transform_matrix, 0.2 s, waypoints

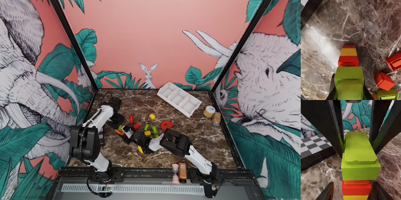R 265 250 55, 49 85 -18, 87 -50 0, 56. L 283 272 106, 2 0 -100, 87 -48 2, 31. Camera -113 53 894, 63 0 -77, 1 -100 1
right matrix: 0.091 0.866 0.492 0.265 0.160 -0.500 0.851 0.250 0.983 0.002 -0.184 0.055; gripper: 0.056
left matrix: 0.485 0.874 0.019 0.283 0.875 -0.485 -0.002 0.272 0.007 0.018 -1.000 0.106; gripper: 0.031

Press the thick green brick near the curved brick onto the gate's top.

right matrix: 0.104 0.861 0.499 0.266 0.181 -0.509 0.841 0.248 0.978 0.003 -0.209 0.052; gripper: 0.055
left matrix: 0.485 0.874 0.019 0.283 0.875 -0.485 -0.003 0.272 0.007 0.018 -1.000 0.107; gripper: 0.000
